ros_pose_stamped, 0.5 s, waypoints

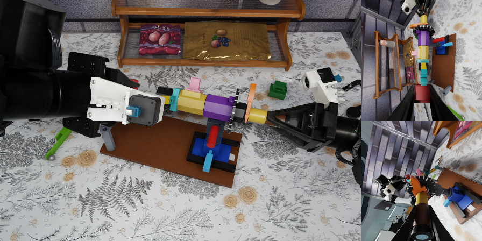R 276 -174 174, 29 96 -3, 31 -12 -94, 24. L 263 74 256, 53 -58 -62, -67 16 -72, 30. Camera -30 4 590, 59 -2 -81, -2 -100 1
right_pose: {position: {x: 0.2757, y: -0.1740, z: 0.1736}, orientation: {x: -0.716, y: -0.016, z: -0.215, w: 0.664}}
right_gripper: {position: 0.0238}
left_pose: {position: {x: 0.2634, y: 0.0743, z: 0.2557}, orientation: {x: -0.486, y: 0.759, z: -0.427, w: 0.074}}
left_gripper: {position: 0.0298}

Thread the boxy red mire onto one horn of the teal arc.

right_pose: {position: {x: 0.2747, y: -0.1742, z: 0.1733}, orientation: {x: -0.715, y: -0.016, z: -0.211, w: 0.667}}
right_gripper: {position: 0.0000}
left_pose: {position: {x: 0.2592, y: 0.0754, z: 0.2516}, orientation: {x: -0.466, y: 0.769, z: -0.433, w: 0.067}}
left_gripper: {position: 0.0000}
